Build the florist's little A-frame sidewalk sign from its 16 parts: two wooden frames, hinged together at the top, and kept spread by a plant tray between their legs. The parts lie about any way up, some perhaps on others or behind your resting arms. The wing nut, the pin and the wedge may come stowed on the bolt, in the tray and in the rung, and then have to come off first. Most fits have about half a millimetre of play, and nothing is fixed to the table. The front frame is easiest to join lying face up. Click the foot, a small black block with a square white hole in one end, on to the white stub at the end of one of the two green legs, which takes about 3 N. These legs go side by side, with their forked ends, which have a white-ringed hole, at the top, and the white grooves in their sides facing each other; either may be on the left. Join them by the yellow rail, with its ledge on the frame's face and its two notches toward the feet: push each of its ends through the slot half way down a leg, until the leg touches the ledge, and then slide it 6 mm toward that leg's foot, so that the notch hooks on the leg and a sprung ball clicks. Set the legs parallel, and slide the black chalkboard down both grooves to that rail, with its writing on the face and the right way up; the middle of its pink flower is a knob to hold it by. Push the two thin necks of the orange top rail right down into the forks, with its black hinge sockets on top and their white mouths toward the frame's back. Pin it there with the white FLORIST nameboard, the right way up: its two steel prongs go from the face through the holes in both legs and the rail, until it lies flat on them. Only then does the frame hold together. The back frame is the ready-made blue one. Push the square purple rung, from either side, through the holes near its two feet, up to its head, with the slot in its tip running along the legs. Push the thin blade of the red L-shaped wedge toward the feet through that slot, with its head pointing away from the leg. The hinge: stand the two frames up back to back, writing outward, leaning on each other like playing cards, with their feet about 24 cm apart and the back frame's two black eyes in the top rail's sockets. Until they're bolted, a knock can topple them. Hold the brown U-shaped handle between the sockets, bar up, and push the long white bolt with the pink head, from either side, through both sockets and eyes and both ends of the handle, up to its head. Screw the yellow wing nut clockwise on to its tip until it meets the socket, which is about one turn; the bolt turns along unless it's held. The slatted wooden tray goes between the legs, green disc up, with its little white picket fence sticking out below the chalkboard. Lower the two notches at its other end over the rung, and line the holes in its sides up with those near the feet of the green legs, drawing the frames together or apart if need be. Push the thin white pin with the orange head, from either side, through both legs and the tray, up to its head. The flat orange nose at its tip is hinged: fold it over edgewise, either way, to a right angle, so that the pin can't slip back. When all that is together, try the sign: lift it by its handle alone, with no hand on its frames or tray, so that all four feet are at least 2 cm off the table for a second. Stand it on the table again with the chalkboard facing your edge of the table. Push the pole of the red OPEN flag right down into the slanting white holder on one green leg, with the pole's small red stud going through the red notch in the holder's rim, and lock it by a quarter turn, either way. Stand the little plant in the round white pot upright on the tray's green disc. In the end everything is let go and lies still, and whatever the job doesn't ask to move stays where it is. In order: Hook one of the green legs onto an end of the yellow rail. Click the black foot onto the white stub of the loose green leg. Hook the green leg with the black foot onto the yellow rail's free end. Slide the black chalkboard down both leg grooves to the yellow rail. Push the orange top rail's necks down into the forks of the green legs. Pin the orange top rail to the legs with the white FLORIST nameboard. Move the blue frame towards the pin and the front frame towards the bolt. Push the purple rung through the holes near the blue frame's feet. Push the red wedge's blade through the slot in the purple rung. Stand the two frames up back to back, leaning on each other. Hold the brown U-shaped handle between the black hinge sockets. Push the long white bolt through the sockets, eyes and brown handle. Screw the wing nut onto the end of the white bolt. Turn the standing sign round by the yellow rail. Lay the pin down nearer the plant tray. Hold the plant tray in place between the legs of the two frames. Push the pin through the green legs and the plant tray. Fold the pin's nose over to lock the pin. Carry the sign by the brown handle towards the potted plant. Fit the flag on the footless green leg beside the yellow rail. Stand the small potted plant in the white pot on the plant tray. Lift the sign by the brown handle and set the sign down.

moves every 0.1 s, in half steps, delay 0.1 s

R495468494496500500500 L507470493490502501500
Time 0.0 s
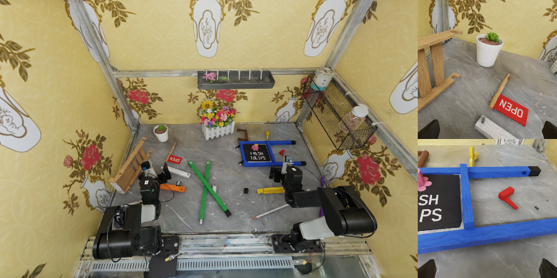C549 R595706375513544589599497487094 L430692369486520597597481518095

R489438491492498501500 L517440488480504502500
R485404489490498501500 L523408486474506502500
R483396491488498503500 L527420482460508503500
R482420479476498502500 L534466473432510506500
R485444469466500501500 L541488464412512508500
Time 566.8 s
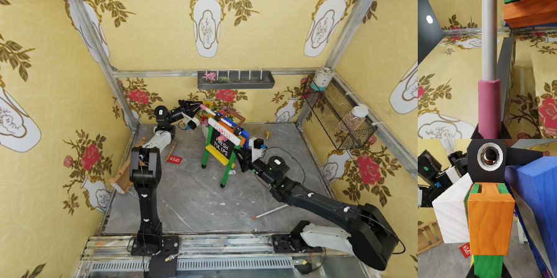C549 R526651366434499575573521565018 L490630418591476533519597516015

R498526504494500497490 L526488480510514503490
R496526502494500497490 L526488480510514503490
R496526502494500497490 L526488480510514503490
R496526502494500497490 L526488480510514503490
R498526504494500497490 L526488480510514503490
R498526504494500497490 L526488480510514503490
R498526504494500497490 L526488480510514503490
R496526502494500497490 L526488480510514503490
R496526502494500497490 L526488480510514503490
R496516502496500498490 L523488482510514503490
R498506502498500500490 L521488486510514503490
R498506502 L517488488510514503490
R498506502 L515488491510514503490
R498508502 L513490491508514501490
R498506502 L511492491508512501490
R498508502 L509492491506512501490
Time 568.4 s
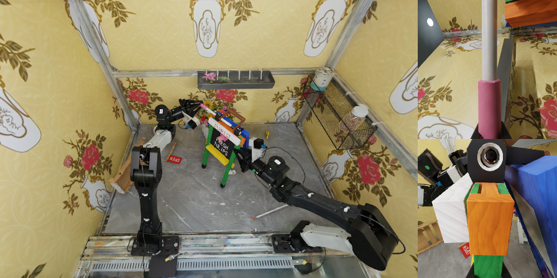C549 R526651366434499575573521565018 L490629418592476531519597517015

R498506502 L509492489508510501490
R498506502 L509492489508510501490
R498506502 L509492489506510501490
R498506502 L509492489508510501490
R498506502 L507492489506510501490
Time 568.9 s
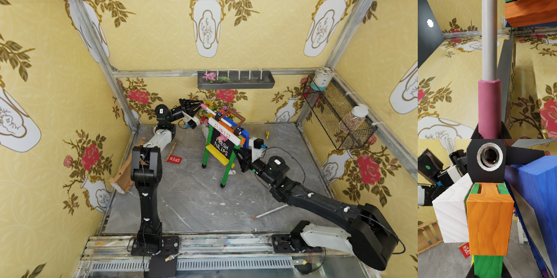C549 R526651366434499575573521565018 L490629418592477530519597517015

R498506502 L507492489506508501490
R498506502 L505494488506506501490
R498506502 L505494488504504502490
R498506502 L505494488504504502490
R498506502 L505494490504504502490
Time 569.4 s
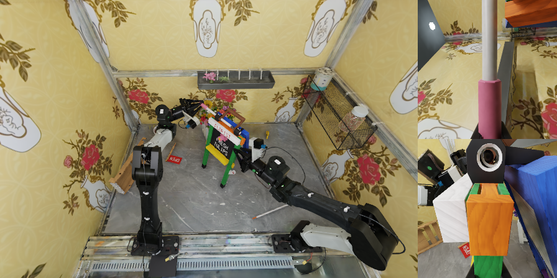C549 R526651366434499575573521565018 L491629418593476529520596518015

R498506502 L503494490504504502490
R498506502 L505494490504504502490
R498506502 L505494490504504502490
R498506502 L503494490504504502490
R498506502 L505494490504504502490
R498506502 L505494488504504502490
R498506502 L507494487504504502490
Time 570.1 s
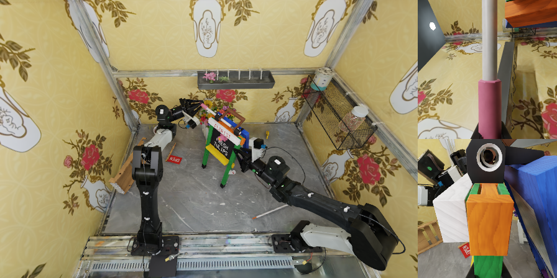C549 R526651366434499575573521565018 L491629418593476528520596518015

R498506502 L507494485504504502490
R498506502 L509494485504504504490
R498506502 L509494485504504504490
R498506502 L509494483504504504490
R498506502 L511494483504504504490
R498506502 L512494481504504504490
R498506502 L512494481504504504490
R498506502 L512494481504504504490
R498506502 L512494481504504504490
R498506502 L512494481504504504490
R498506502 L512494481504504504490
R498506502 L512494481504504504490
R498506502 L512494481504504504490
R498506502 L512494481504504504490
R498506502 L512494481504504504490
R498506502 L512494481504504504490
R498506502 L512494481504504504490
R498506502 L512494481504504504490
R498506502 L512494479504504504490
R498506502 L512494481504504504490
R498506502 L512494481504504504490
R498506502 L514494479504504504490
R498506502 L514494479504502504490
R498506502 L514494477504502504490
R498506502 L516494475504502504490
R498506502 L516494475506502503490
R498506502 L518492474506502503490
R498506502 L518492474506502503490
R498506502 L518492474506502503490
R498506502 L518492474506502503490
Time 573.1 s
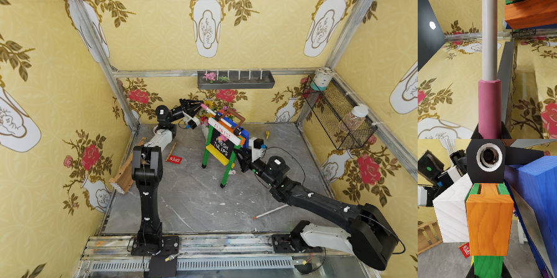C549 R526651366434499575573521565018 L491629418593475529520596517015

R498506502 L518492472506502503490
R498506502 L518492472506502503490
R498506502 L518492474506502503490
R498506502 L518492474506504503490
R498506502 L516492477506502503490
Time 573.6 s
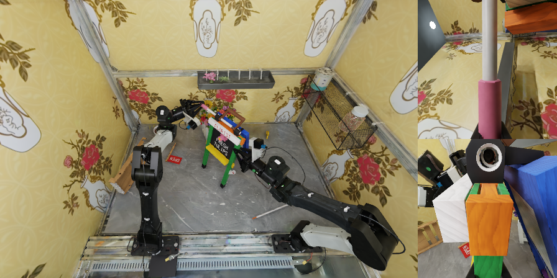C549 R526651366434499575573521565018 L491629417592475529520596517015

R498506502 L516492477506502503490
R498506502 L514492477506502503490
R498506502 L514492477506502503490
R498506502 L514492479504502504490
R498506502 L512494479504502504490
R498506502 L512494479504502504490
R498506502 L512492479504502504490
R498506502 L512492481504502504490
R498506502 L512494481504504504490
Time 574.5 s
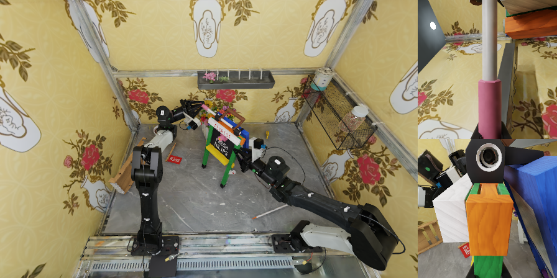C549 R526651366434499575573521565018 L492629417592475529520596518015

R498506502 L513494483504504504490
R498506502 L513494483504504504490
R498506502 L513494483504504504490
R498506502 L513494483504504504490
R498506502 L513494483504504504490
R498506502 L513494483504504504490
R498506502 L513494483504502504490
R498506502 L513494483504502504490
R498506502 L511494483504504504490
R498506502 L512494481
R498506502 L512494481
R498506502 L514494479504502504490
R498506502 L514494477
R498506502 L516494477
R498506502 L518494476
R498506502 L520494474
R498506502 L520494474
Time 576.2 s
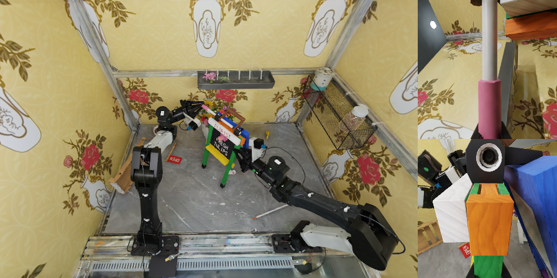C549 R526651366434499575573521565018 L492629416592475530520596519015

R498506502 L522494472502504504490
R498506502 L524494472502504504490
R498506502 L525494470502506504490
R498506502 L527494470502506504490
R498506502 L531494467502508504490
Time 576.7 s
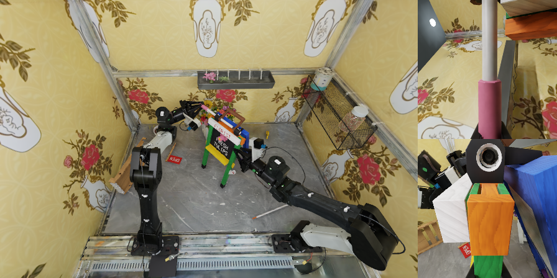C549 R526651366434499575573521565018 L491629416591475532520596519015

R498506502 L531494465503508506490
R498506502 L533494467505508506490
R498506502 L533494467505510506490
R498506502 L533494467505510506490
R498506502 L533494467505510506490
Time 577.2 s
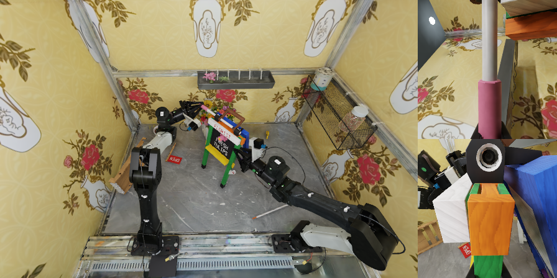C549 R526651366434499575573521565018 L491629416591475533520596519015

R498506502 L533494467505510506490
R498506502 L533494467505510506490
R498506502 L533494467504510504490
R498506502 L533494467504510504490
R498506502 L533494467505510506490
R498506502 L533494467505510506490
R498506502 L533494467505510506490
R498506502 L533494467504510504490
R498506502 L533494467504510504490
R498506502 L500500500500500500490
R498506502
R498506502
R498506502 L504500498
R498506502 L506498495502504502490
R498506502 L507496493502506502490
R498506502 L511494491504508504490
R498506502 L513494489505510506490
R498506502 L513494487505510506490
R498506502 L515496485502508504490
R498506502 L515496485502508504490
R498506502 L517496483502508504490
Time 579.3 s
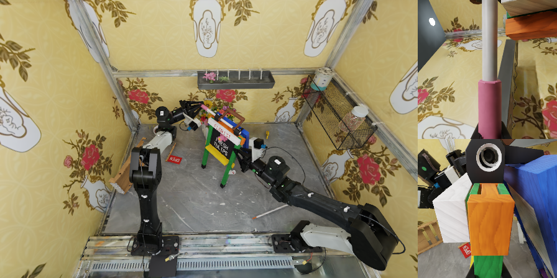C549 R526651366434499575573521565018 L491629416591475533520596519015

R498506502 L517496483502508504490
R498506502 L518498480502508504490
R498506502 L518498480502508504490
R498506502 L518498478502508504490
R498506502 L520498478502508504490
R498506502 L522498476502508504490
R498506502 L522496476502508504490
R498506502 L522498474502508504490
R498506502 L524498474502508504490
R498506502 L524498474502508504490
R498506502 L524498474502508504490
R498506502 L524498474502508504490
R498506502 L524498474502508504490
R498506502 L524498474502508504490
R498506502 L524498474502508504490
R498506502 L524498474502508504490
R498506502 L524498474502508504490
R498506502 L524498474502508504490
R498506502 L524498474502508504490
R498506502 L524496474502508504490
R498506502 L524498474502508504490
R498506502 L524498474502508504490
R498506502 L524498474502508504490
R500504504 L520498476502508504490
R503504506500498500490 L516498479502506504490
R505504506 L514498481502506502490
R503502506 L513498483
R502502504500496500490 L511500483500504502490
R505500506 L509500485
R505500506 L509500485
R504500504 L509500485
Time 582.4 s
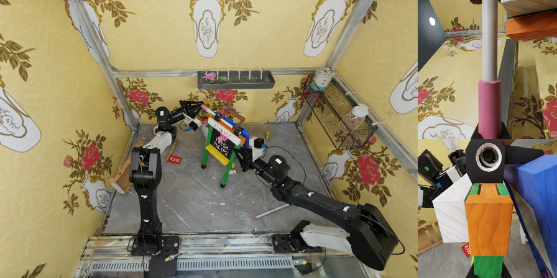C549 R526651366432499573571522567018 L491629416591475533520596519015

R502500504 L509500485
R503502506 L509500485
R505500506 L509500485
R505500506 L509500485
R505500506 L509500485
R503500506 L509500485
R502502504 L509500485
R502500504 L509500485
R502500504 L509500485
R502500504 L509500485
R502500504 L509500485
R502500504 L509502485
R502500504 L507504485
R502502504 L507506485
R502500504 L505508486
R502502504 L507508485500506502490
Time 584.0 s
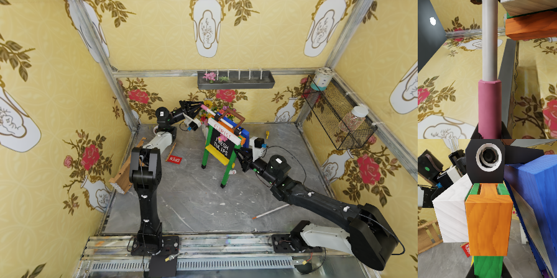C549 R526651366431499573571522567018 L491629416591474533520596520015

R502500504 L507508485498506504490
R502500504 L507508485498506504490
R502500504 L507508485498506504490
R502500504 L507508485498506504490
R502500504 L507508485498506504490
R502500504 L507508485498506504490
R502500504 L507508485498506504490
R502500504 L507508485498506504490
R502500504 L507508485498506504490
R502500504 L507508485498506504490
R502502504 L507508485498506504490
R502500504 L507508485498506504490
R502498504 L507508485498506504490
R502496504502500502490 L505508484498504504490
R502494504 L505508484498504504490
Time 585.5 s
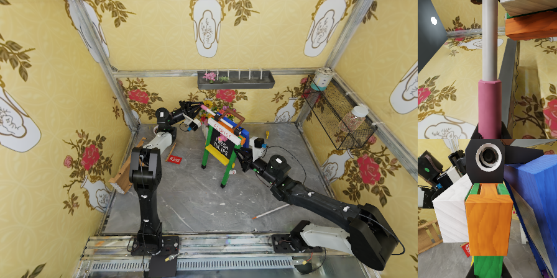C549 R526651366431499573571522567018 L491629416590474534521596520015

R504492504 L502508482
R504490504504498502490 L505508484498504504490
R504490504 L504506482498504504490
R502490504 L505506484499504506490
R502490504 L507506483499506506490
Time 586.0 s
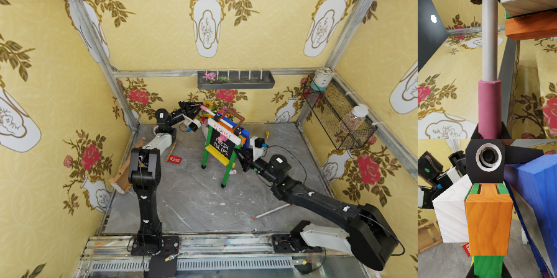C549 R527651366430499572570521568018 L490629415590473535521596520015

R502490504 L507506485499506506490
R502490504 L507506485499506506490
R502490504 L507506485499506506490
R502490504 L507506485499506506490
R502490504 L507506485499506506490
R502490504 L507506485499506506490
R502490504 L507506485499506506490
R502490504 L507506485499506506490
R502490504 L507506485499506506490
R502490504 L507506485499506506490
R502490504 L507506485499506506490
R500490500 L505506484499506506490
R496490498 L505506484499506506490
R496492496 L502506482499504506490
R498492498 L500504482499504506490
R496492498502500504490 L500504480501504506490
R496492496 L498504480501506506490
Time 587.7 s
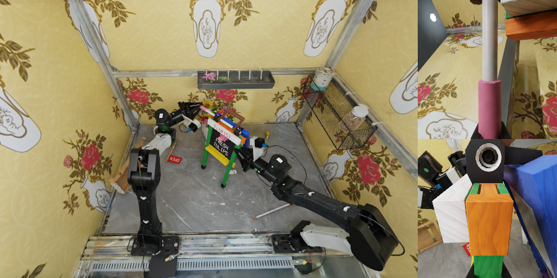C549 R527651366430499572570521568018 L490629415589473536520596520015

R496492496 L498504480501506506490
R494492495 L498504480501506506490
R494492495 L500504480501506506490
R496492496 L500504480501506506490
R496494496 L500504482501506506490
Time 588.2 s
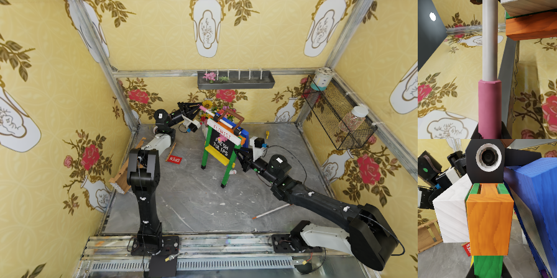C549 R526651366430499571570521569018 L489629414589474537520596520015

R496492496 L502504482501506506490
R496494496 L502504482501506506490
R496492496 L502504482501506506490
R496494496 L502504482501508506490
R496492496 L503504484499508506490
R496492496 L503504484501508506490
R496492496 L503504484501508506490
R496494496 L503504484501508506490
R496492496 L502504482501508506490
R496492496 L503504484501508506490
R498494498 L509504483500508504490
R498496500 L517502483502508502490
R498496500 L518502478504508504490
R498496498 L522500474504510504490
R498496498 L526500472504512504490
R498496500 L529500467506514505490
R498496498 L531500465506514505490
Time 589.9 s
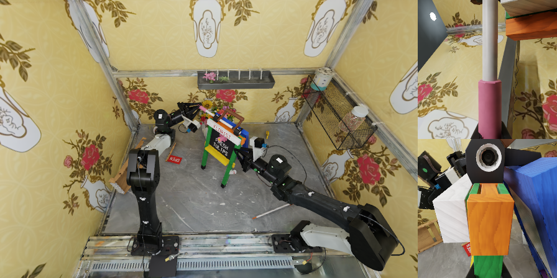C549 R526651366430499571570521569018 L489629414589473537520596520015

R498496498 L533498461506516505490
R498496500 L536498457506518505490
R498496498 L540498454507518507490
R498496498 L542498452507520507490
R498496498 L544498450509520507490
R498496498 L546498448509520507490
